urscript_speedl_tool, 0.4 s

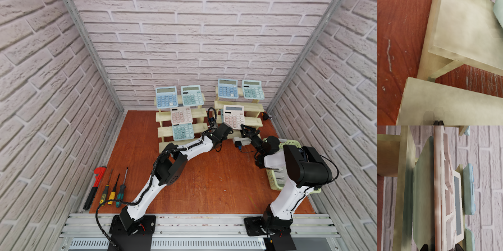R 316 640 505, -51 -6 86, 0 -100 -7, 20. L 191 720 518, 24 64 73, 91 -41 6, 0. Camera 799, 1 78 63, 100 -1 0

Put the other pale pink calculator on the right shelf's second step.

speedl(in_tool([0.005, -0.033, -0.005, -0.02, 0.00, -0.02]), a=5) # right
rq_move(208) # right
speedl(in_tool([0.000, 0.000, 0.000, 0.00, 0.00, 0.00]), a=5) # left
rq_move(255) # left
